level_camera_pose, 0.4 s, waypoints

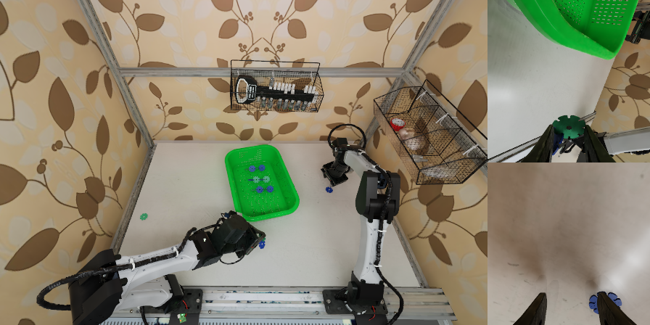R 401 859 597, 2 99 15, 39 13 -91, 49. L 55 759 288, 70 62 35, 52 -78 33, 31. Camera 882, 0 77 64, 100 0 0
R600715399502599515539513409049 L514690322570562535552422533031

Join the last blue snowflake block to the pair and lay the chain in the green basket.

R599716390499600500538500408050 L514690322570562535552422533020
